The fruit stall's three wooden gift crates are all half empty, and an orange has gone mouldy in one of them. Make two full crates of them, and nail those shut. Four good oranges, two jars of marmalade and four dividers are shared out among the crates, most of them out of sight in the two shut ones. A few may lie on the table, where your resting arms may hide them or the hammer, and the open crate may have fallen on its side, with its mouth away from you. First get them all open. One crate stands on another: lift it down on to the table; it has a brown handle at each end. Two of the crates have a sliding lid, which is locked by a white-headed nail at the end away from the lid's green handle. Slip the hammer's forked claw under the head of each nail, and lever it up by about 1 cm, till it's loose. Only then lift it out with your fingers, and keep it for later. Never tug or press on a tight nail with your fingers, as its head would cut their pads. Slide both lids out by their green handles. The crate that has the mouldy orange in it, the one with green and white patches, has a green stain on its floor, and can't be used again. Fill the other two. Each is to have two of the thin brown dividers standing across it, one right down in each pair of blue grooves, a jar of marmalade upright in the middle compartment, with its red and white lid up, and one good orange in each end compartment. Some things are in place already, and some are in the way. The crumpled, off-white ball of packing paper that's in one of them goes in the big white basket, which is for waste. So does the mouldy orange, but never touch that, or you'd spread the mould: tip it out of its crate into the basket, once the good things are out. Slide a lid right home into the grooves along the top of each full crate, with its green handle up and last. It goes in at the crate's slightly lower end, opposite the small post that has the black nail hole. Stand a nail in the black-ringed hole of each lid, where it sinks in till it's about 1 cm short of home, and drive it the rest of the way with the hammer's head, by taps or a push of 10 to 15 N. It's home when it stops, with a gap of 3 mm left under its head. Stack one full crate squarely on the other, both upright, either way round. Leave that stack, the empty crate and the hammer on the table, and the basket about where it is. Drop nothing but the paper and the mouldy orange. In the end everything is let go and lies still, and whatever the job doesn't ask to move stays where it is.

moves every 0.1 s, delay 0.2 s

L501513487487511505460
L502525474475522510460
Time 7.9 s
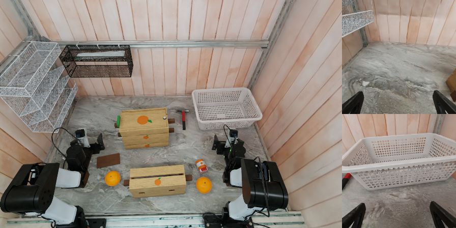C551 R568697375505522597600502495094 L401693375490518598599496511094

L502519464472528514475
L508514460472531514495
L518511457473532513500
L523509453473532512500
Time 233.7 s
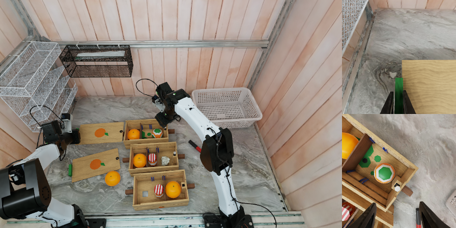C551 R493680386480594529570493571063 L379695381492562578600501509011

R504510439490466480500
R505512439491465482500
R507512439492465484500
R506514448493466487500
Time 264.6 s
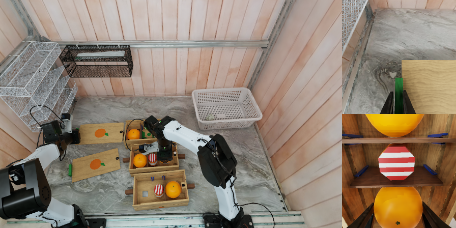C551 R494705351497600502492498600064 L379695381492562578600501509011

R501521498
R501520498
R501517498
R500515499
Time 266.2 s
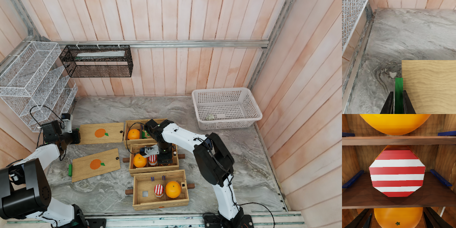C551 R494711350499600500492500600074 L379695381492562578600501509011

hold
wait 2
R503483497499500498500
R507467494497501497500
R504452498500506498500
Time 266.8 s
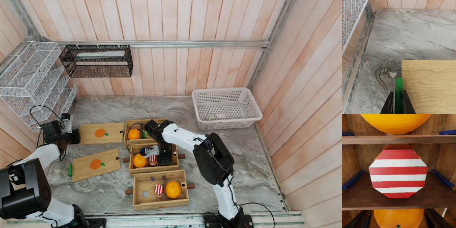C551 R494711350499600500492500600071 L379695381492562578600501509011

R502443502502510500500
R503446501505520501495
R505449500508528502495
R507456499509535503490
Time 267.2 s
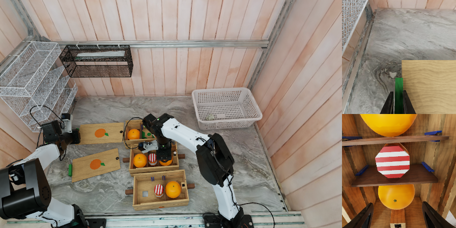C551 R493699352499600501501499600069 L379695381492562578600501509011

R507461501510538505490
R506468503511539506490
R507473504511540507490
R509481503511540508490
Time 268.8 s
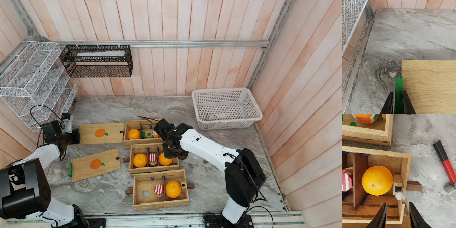C551 R505694349500596528599495516032 L379695381492562578600501509011

R500489510507505504500
R499488509507503503500
R500488509507502502500
R501488508506502502500
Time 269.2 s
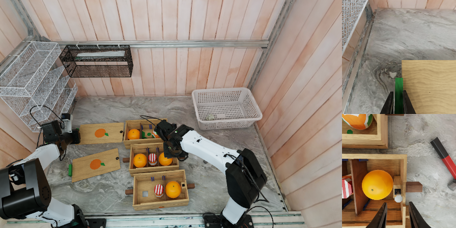C551 R505695349500595530599497510032 L379695381492562578600501509011

R501488507506501502500
R500490506505501502500
R500494505504501501500
R500498503
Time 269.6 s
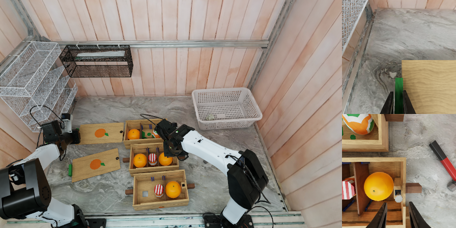C551 R505692351498594534600499509032 L379695381492562578600501509011

hold
hold
hold
hold
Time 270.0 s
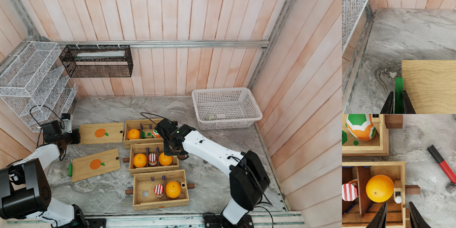C551 R505692351498593536600499508032 L379695381492562578600501509011

R499506500
R499511501
R498510501
R498510501
R498510502
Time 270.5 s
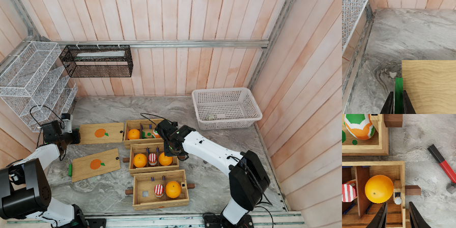C551 R505693351498593536600499508032 L379695381492562578600501509011

R499513501
R498513501
R498511501
R498510501
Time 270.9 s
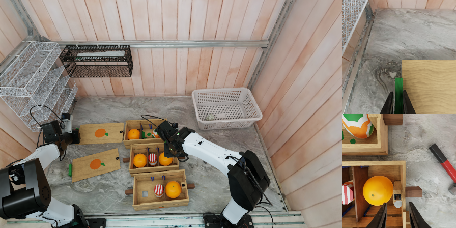C551 R505695351498593536600499508032 L379695381492562578600501509011

R499511500
R499510500
R499508500
R499506501
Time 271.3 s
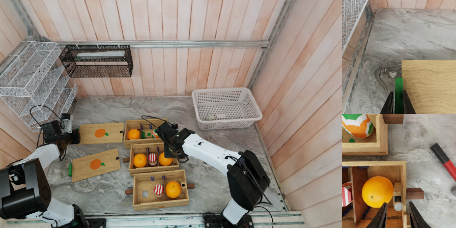C551 R505697351498593537600499508032 L379695381492562578600501509011

R499506500
R499506500
R499506500
R500506500
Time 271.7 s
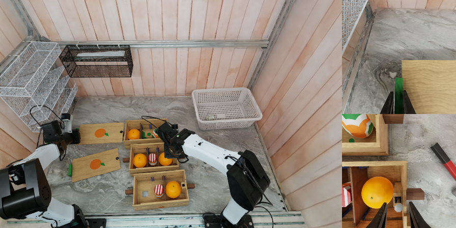C551 R505697351497593537600500508032 L379695381492562578600501509011

R500505500
R500502500
hold
hold
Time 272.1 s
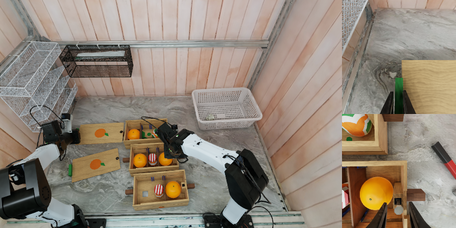C551 R505699351498593536600499508032 L379695381492562578600501509011

R500500500499499500494
R500500500499499500494
R499500500499499500489
R499499499499499500489
R498499499499499500489
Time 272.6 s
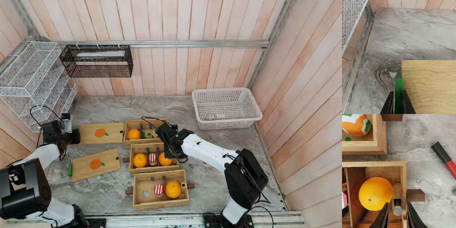C551 R505699352499593536600499507022 L379695381492562578600501509011

R498498499499499500491
R499498499499499501492
R499498499500500501494
R499498499500500501494
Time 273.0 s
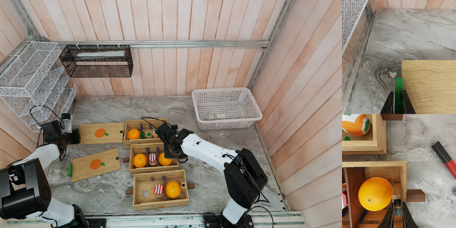C551 R505699352499594535600498508011 L379695381492562578600501509011

R499498499500500501495
R499498499500500501504
hold
hold
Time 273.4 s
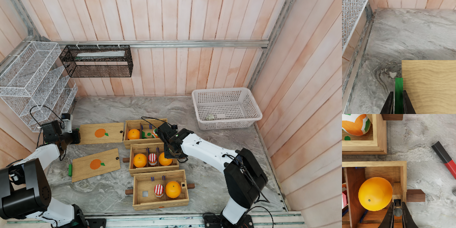C551 R505699352499594535600498508011 L379695381492562578600501509011

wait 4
R501493499500500500500 L509488498498499499500
R502488498499500499500 L519477496496498499500
R503485497 L524468496495496498500
R503484496 L526457497498496499500
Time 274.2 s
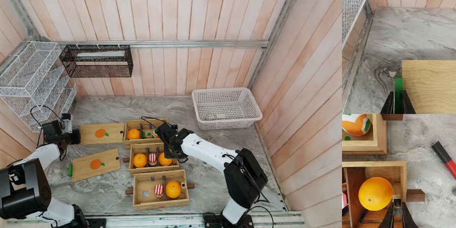C551 R505698352499594535600498508011 L381696381493565576600500509011

R504485496499500499500 L527457496500497498500
R504484496 L526460493499497499500
R504487496 L517471492498496499500
R504485497 L517471491499498500500
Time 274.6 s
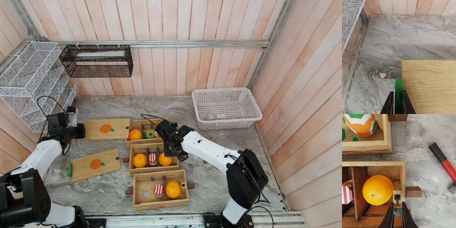C551 R505694351499594534600498508011 L392682381494565576600501508011

R503481499 L519470488500499500500
R502477501501499499500 L525464487501501501500
R502480501 L521466490
R510481498502500499500 L519472482503502501500
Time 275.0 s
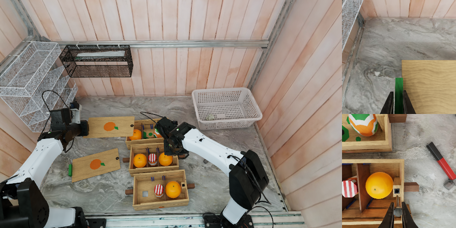C551 R505688351499595533600499508011 L399675379496566575600501505011

R518480496502500500500 L519480473502503501500
R523475495503500501500 L523484465501504501500
R519480498503500500500 L518491471500503501500
R517500496 L505509470498503501500
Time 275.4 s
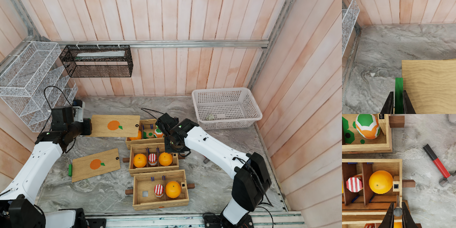C551 R508682350497594534600500508011 L408665373499562579600502499011

R516519495 L494525468497502501500
R520532495 L491533462497504502500
R515524499 L493520473500504502500
R506513504503500500500 L489516481502504501500
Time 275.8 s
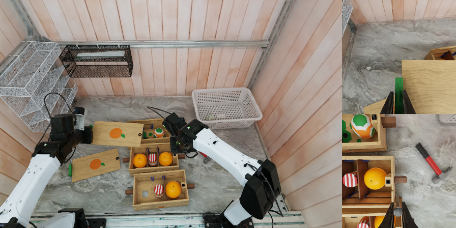C551 R514684347499595532600498508011 L409671363502564577600502496011

R499506507504500501500 L484520485502503501500
R500506506503500501500 L479528483
R502507504 L485521487502503501500
R502506503 L488514492504504501500
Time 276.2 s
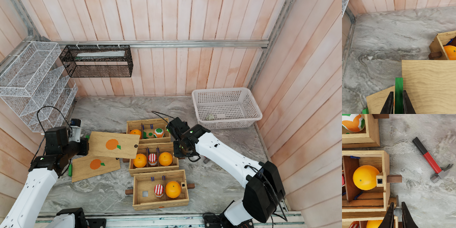C551 R515687347498594533600499508011 L403680356502565576600502496011

R502504503 L490509497505504501500
R502503503 L489510497504503501500
R502503503 L491508498503503501500
R502503503 L493506498503502501500
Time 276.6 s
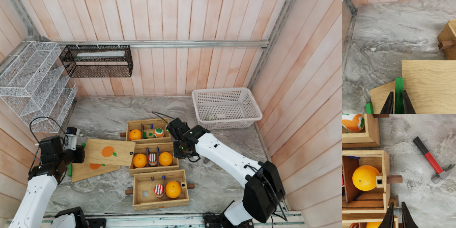C551 R515688347498594533600499508011 L399686352502565576600502495011

R502502503 L494505499503502501500
R502501503 L495506498
R502500503 L495505498
R502500502 L495505498
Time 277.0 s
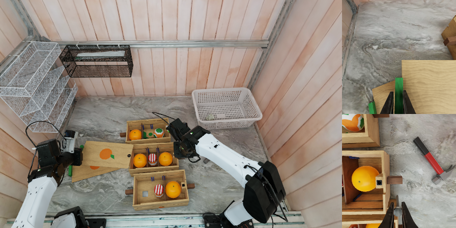C551 R515689347498594534600500508011 L396688352502564577600503495011

L495505498
L497504499
L499502500
hold
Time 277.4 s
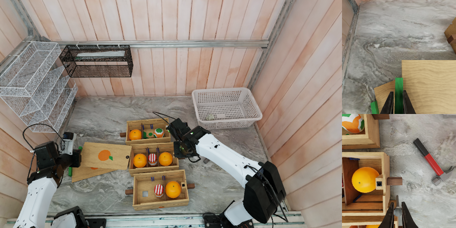C551 R515689347498594534600499508011 L394690351502564577600504495011

hold
hold
L500502499
L500502499
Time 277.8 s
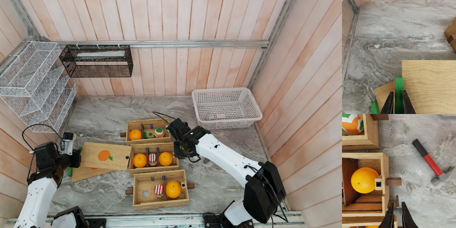C551 R515689348498594535600499508011 L394690351502563578600504494011

hold
hold
hold
hold
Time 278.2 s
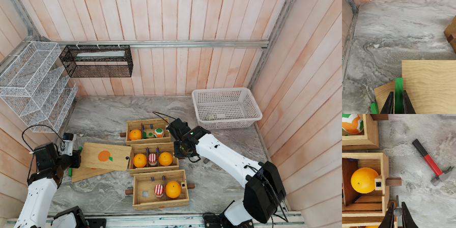C551 R515689348498594535600499508011 L394690351503563578600503493011

L499506500
L499512501500499499500
L499514501
L499512502
L499505506
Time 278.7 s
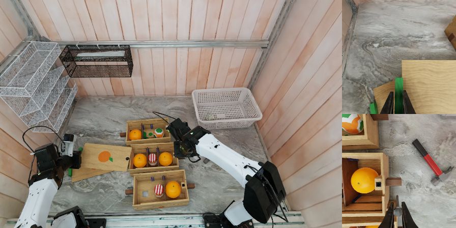C551 R515689348498594535600499508011 L394694351503563577600503494011

L498502508
L497503508498498500500
L496503508498496500500
L496501502498493501500
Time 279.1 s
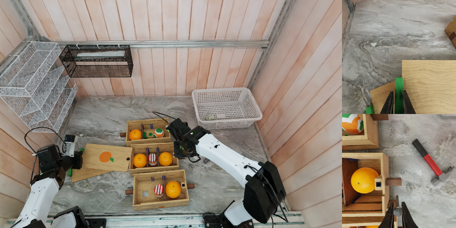C551 R515689348498594535600499508011 L395695352505563578600501493011

L497497496499492502500
L497497491500490502500
L498499486499489502500
L500503484498488500500
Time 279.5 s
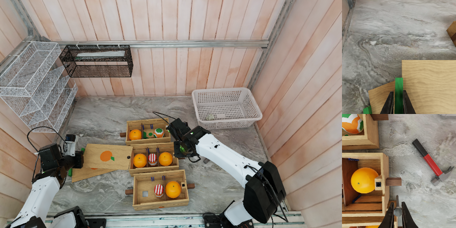C551 R515689348498594535600499508011 L395695352502563578600501497011

L501503485498489500500
L502504487497490499500
L503504489497491499500
L506505492497493499500
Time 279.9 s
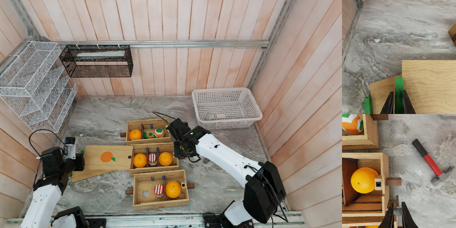C551 R515689348498594535600499508011 L396694348496562579600502503011

L508505493498494499500
L510505495498495499500
L509504496498495499500
L506504496498496500500
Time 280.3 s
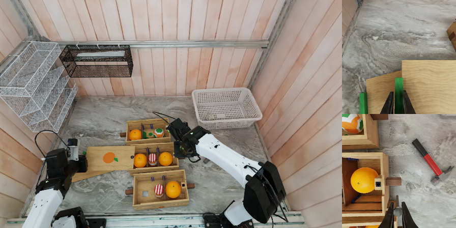C551 R516689348498594535600499508011 L400695347495562578600501505011

L504504496498496500500
L504504496498496500500
L506504497498497500500
L504503497498497500500
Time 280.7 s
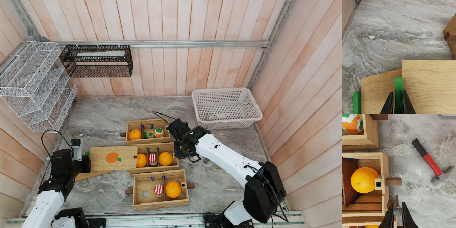C551 R516689348498594535600499508011 L403695347495562578600500506011

L503503497498497500500
L503503497499497500500
L502503497
L500502498
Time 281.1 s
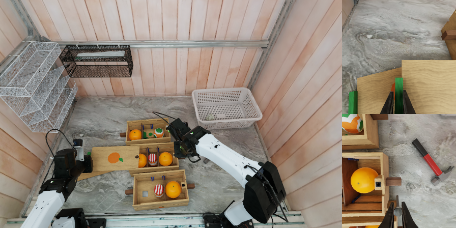C551 R516689348498594535600499508011 L405696347495563578600500506011

L499501498
L499501498
L499501498
L499501499
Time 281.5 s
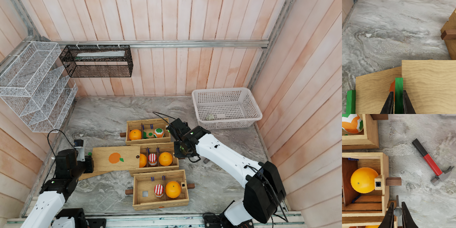C551 R516689348498594535600499508011 L405696347495563578600499507011

L498501499
L498501499
L498501499
hold
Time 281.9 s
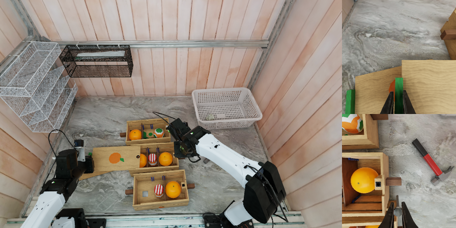C551 R516689348498594535600499508011 L405696346495563578600499508011

hold
R497512502501500501500 L501500500
R494525505503500502500 L503500500499499500500
R496537502502501501500 L504500500499498500500
R497541500501501500500 L505500500500497500500
R490528502 L509499501500496500500
R483518504 L512498502501495499500
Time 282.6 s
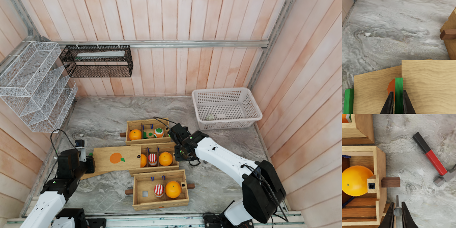C551 R517698346500594533600498508011 L407696346494563577600499508011

R481507506503500502500 L520498503501495499500
R485503505 L526497505501496498500
R491501505 L533496506501497498500
R493500505 L536494507501498498500
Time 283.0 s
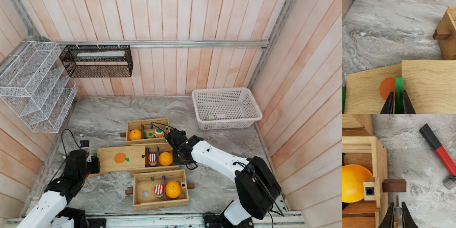C551 R514703346499594533600498508011 L414697346494563578600499509011

R493500505 L539494507
R494500504 L540494506501498498500
R494500504 L529496504
R494500504 L530498503500498498500
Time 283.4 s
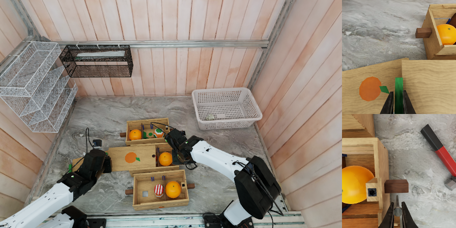C551 R514703346499594533600498508011 L428697348494563577600500508011

R496498504 L534499503
R497498503 L530498504
R499499502 L531499503499500498500
L534499503
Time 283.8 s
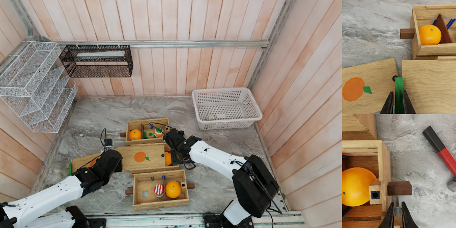C551 R512703347499594535600498507011 L438697349495563578600499507011

L536499503
L532500503
L520500501
L513500500
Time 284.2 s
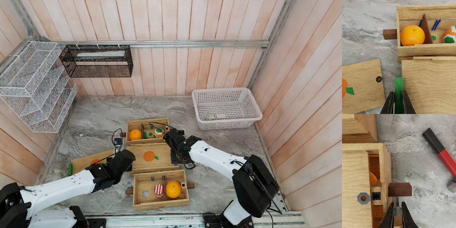C551 R512703347499594535600498507011 L448697349495563578600499507011

L507500500
L506500500
R506492496498500499500 L506500501
R513483493496500497500 L506500501
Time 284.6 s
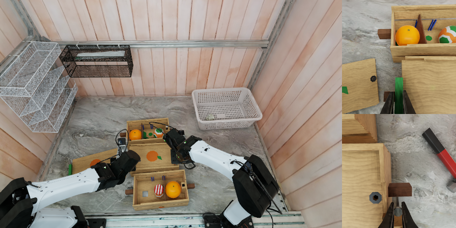C551 R512703347499594535600498507011 L450697349495563578600499508011

R510469495497500498500 L506500501
R506460496499500500500 L505500500
R505463495 L504500500
R502469496500500501500 L503500500
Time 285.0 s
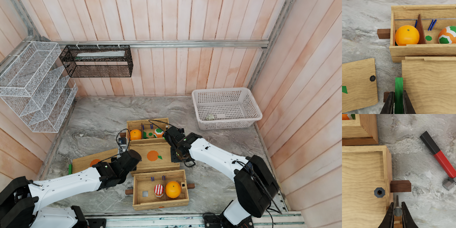C551 R512696348499594535600498507011 L450696350494563577600499509011

R500476497500499501500 L503500500
R498481498 L503500500
R496489499500500501500 L503500500
R494497500500500501500 L502500500
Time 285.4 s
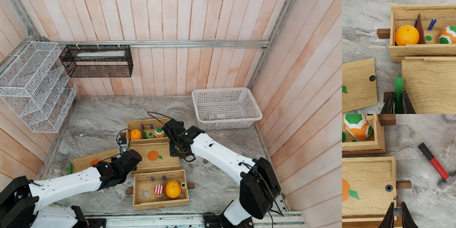C551 R510687350497592538600501507011 L451696350494563577600499509011

R494504499
R493504500
R493504502
R494503503
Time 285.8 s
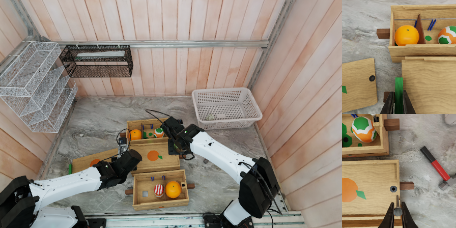C551 R508687350496593538600501507011 L451696350494563577600498509011

R495505502
R496504501
R497504500
R499504499499500499500
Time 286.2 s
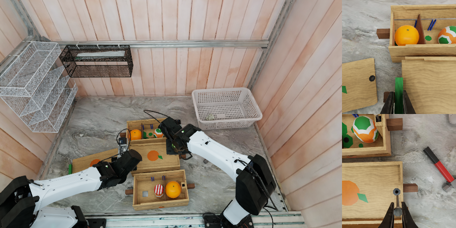C551 R506689352496592538600502507011 L451696350494563577600498509011

R500503499
R501503498
R501501498
R501500498
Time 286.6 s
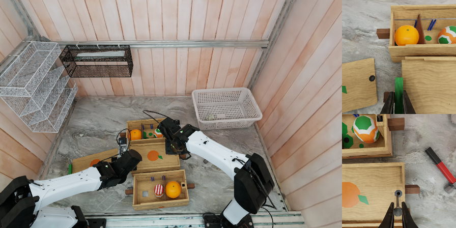C551 R506690352496593538600501507011 L451696350494563577600498509011

hold
hold
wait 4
R502501499
R502503499499500499500
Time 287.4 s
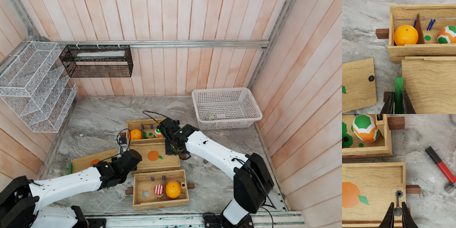C551 R506690352496593537600501507011 L451696350495563577600498508011

R502504499
R502505499498500499500
R502507499
R502508499498500498500
R501509500498500498500
R501510500497500498500
R501509500498500498500
R501508500498500498500
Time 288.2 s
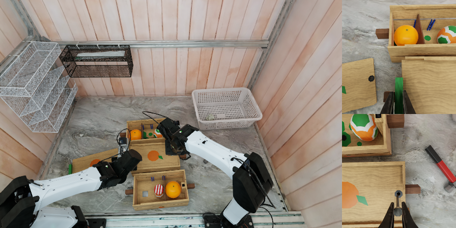C551 R506691351498593536600500507011 L451696350495563577600498508011

R501509500498500498500
R501511500497500497500
R500511500497500497500
R500510500497500498500
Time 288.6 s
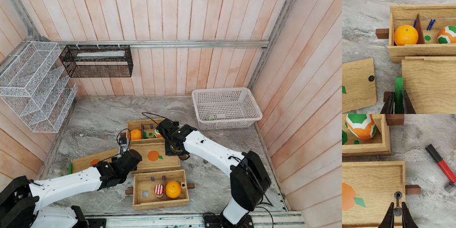C551 R506693351499594535600498507011 L451696350495563577600498508011

R500507500
R500505499
R500505499
R500505499
